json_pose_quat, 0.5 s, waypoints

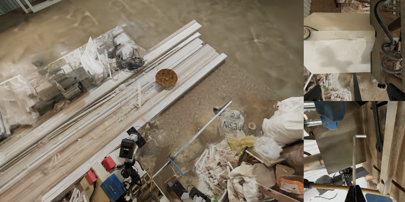R 219 28 90, 4 93 -36, -16 -35 -92, 4. L 268 350 366, 46 -2 -89, 1 -100 3, 95. Camera 77 8 1524, -27 -32 -91, -76 65 0
{"right": {"position": [0.219, 0.028, 0.090], "rotation": [0.564, -0.822, 0.075, 0.028], "gripper": 0.004}, "left": {"position": [0.268, 0.350, 0.366], "rotation": [0.014, 0.971, 0.006, 0.237], "gripper": 0.095}}

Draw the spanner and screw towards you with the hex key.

{"right": {"position": [0.224, 0.033, 0.071], "rotation": [0.570, -0.818, 0.071, 0.021], "gripper": 0.000}}
